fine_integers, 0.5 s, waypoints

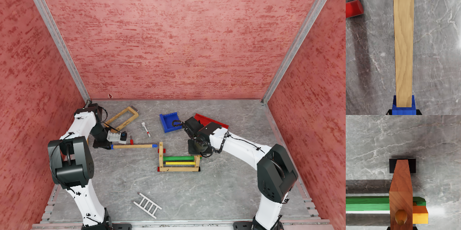R 321 -79 99, 26 1 -97, 1 -100 0, 16. L 356 348 89, 0 -12 -99, -100 -2 1, 17. Camera -101 51 885, 63 -2 -77, -1 -100 1
32077,-7891,9869,-31108,-196,-4047,1579,35608,34798,8857,21759,-21327,1293,1657

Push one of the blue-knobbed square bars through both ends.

32077,-7891,9869,-31108,-196,-4047,0,36085,33826,8854,21769,-21340,1311,0
